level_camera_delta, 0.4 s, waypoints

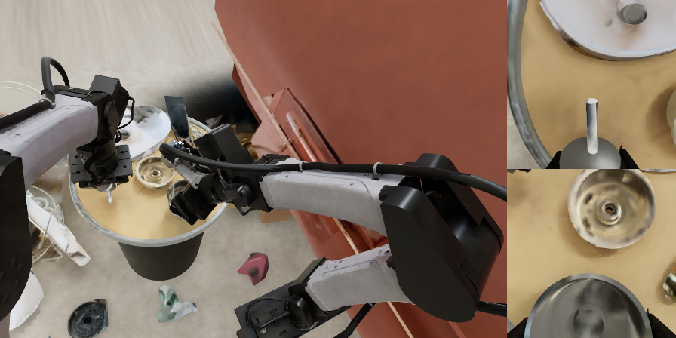R -18 575 317, -49 83 27, 52 3 86, 76. L -184 584 334, -9 99 12, 94 5 34, 37. Camera 1136, 18 80 57, 98 -22 0

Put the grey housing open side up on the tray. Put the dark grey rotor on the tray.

R500511505504503498459 L502520495498500500463
